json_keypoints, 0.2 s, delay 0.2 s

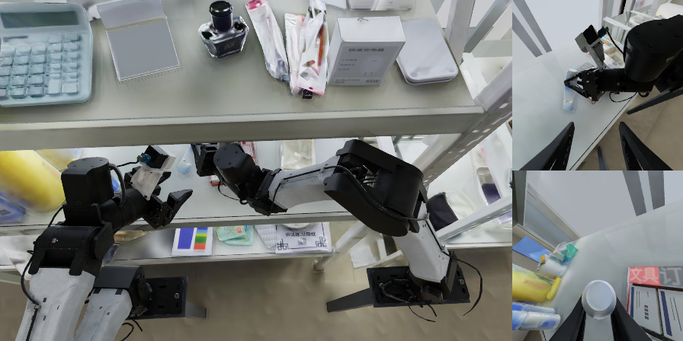R 340 173 94, 75 60 -27, 36 -72 -60, 31. L 201 206 167, 59 -57 -57, -69 -73 2, 63. Camera -66 55 763, 44 -2 -90, -5 -100 0
{"right": {"points": [249.8, 101.0, 125.9, 331.0, 191.3, 109.1, 349.3, 154.7, 78.4]}, "left": {"points": [130.3, 274.7, 235.8, 172.4, 175.9, 168.2, 229.2, 235.7, 166.6]}}

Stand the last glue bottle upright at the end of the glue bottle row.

{"right": {"points": [210.1, 87.3, 160.3, 297.8, 168.2, 143.9, 303.8, 156.2, 129.0]}, "left": {"points": [129.3, 270.5, 239.0, 163.2, 167.6, 172.8, 225.3, 222.5, 171.2]}}
